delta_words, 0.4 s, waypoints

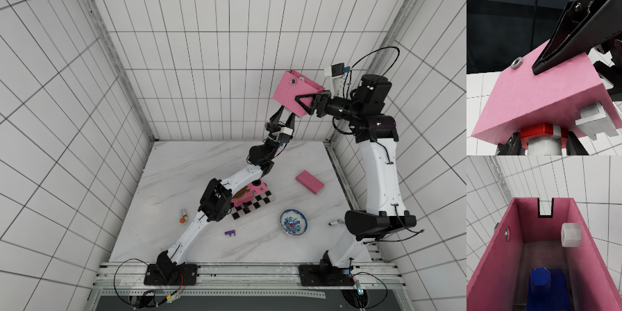R 230 353 549, -74 11 66, 66 29 69, 63. L 196 410 556, 33 -87 37, 94 28 -19, 40. Camera 882, 0 76 64, 100 0 0

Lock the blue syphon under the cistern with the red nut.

R right 1 away 1 tipnear 1 close 41 L left 5 down 8 away 2 tipaway 0 open 15
